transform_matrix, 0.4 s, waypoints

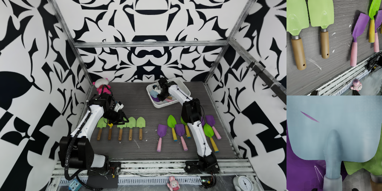R 531 -103 31, 28 9 -96, 67 -73 13, 38. L 236 177 172, -1 -64 -77, 0 -77 64, 37. Camera -120 64 884, 63 -1 -78, -1 -100 0
right matrix: 0.689 0.667 0.283 0.531 0.674 -0.733 0.088 -0.103 0.266 0.130 -0.955 0.031; gripper: 0.038
left matrix: 1.000 0.002 -0.013 0.236 -0.006 -0.772 -0.636 0.177 -0.011 0.636 -0.772 0.172; gripper: 0.037

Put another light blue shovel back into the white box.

right matrix: 0.687 0.668 0.287 0.531 0.675 -0.733 0.090 -0.103 0.271 0.132 -0.954 0.030; gripper: 0.000
left matrix: 1.000 0.004 -0.014 0.236 -0.006 -0.772 -0.635 0.177 -0.013 0.635 -0.772 0.172; gripper: 0.038
